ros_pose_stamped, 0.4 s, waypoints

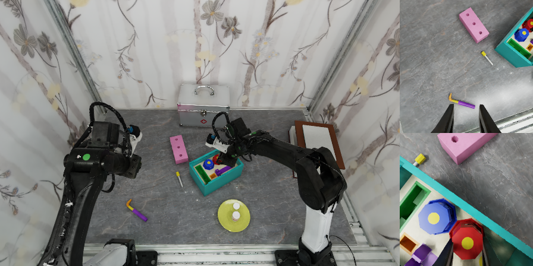R 375 -33 85, 21 46 -86, 91 -42 0, 35. L 243 267 263, 48 -17 -86, -33 -94 1, 31. Camera -127 59 881, 63 -1 -78, -1 -100 0
right_pose: {position: {x: 0.3749, y: -0.0332, z: 0.0852}, orientation: {x: -0.813, y: -0.520, z: -0.222, w: 0.141}}
right_gripper: {position: 0.0347}
left_pose: {position: {x: 0.2428, y: 0.2673, z: 0.2631}, orientation: {x: 0.950, y: -0.161, z: 0.263, w: 0.047}}
left_gripper: {position: 0.0306}

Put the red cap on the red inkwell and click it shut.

right_pose: {position: {x: 0.3749, y: -0.0331, z: 0.0851}, orientation: {x: -0.813, y: -0.520, z: -0.222, w: 0.139}}
right_gripper: {position: 0.0482}
left_pose: {position: {x: 0.2427, y: 0.2671, z: 0.2631}, orientation: {x: 0.950, y: -0.161, z: 0.262, w: 0.047}}
left_gripper: {position: 0.0302}
